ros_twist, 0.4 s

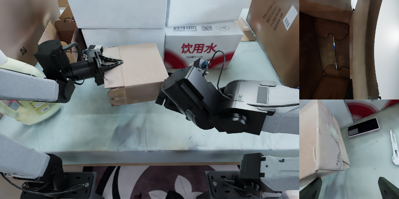R 219 -78 182, 78 17 -61, -11 -91 -40, 92. L 324 100 224, 32 -95 -1, 3 0 100, 2. Camera -89 3 558, 61 0 -79, -1 -100 0

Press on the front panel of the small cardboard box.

right_twist: {linear: {x: 0.012, y: -0.061, z: 0.008}, angular: {x: 0.00, y: 0.01, z: 0.00}}
right_gripper: {position: 0.092}
left_twist: {linear: {x: -0.002, y: 0.001, z: -0.001}, angular: {x: 0.00, y: 0.00, z: 0.00}}
left_gripper: {position: 0.000}
